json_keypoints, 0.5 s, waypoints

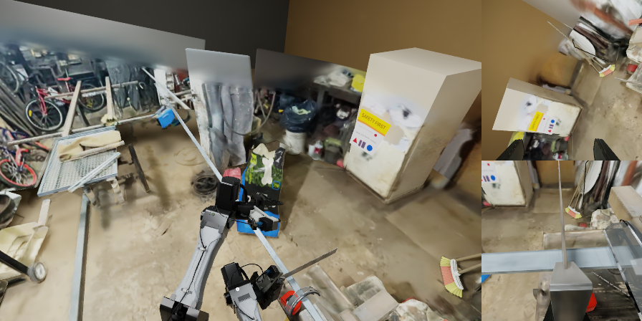R 341 198 181, 89 -26 -38, -27 -96 0, 12. L 405 282 450, 79 -57 -22, -43 -27 -86, 55. Camera -32 -7 1067, 54 57 -62, 73 -69 0
{"right": {"points": [234.6, 229.1, 227.0, 345.7, 213.8, 181.2, 336.9, 183.1, 181.3]}, "left": {"points": [310.3, 350.2, 476.0, 389.2, 272.0, 417.1, 421.7, 292.3, 481.9]}}

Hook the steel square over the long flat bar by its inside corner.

{"right": {"points": [234.7, 227.7, 219.7, 346.9, 200.9, 185.0, 340.7, 181.9, 185.6]}, "left": {"points": [311.7, 351.1, 476.1, 390.5, 272.7, 417.0, 423.2, 293.1, 482.5]}}
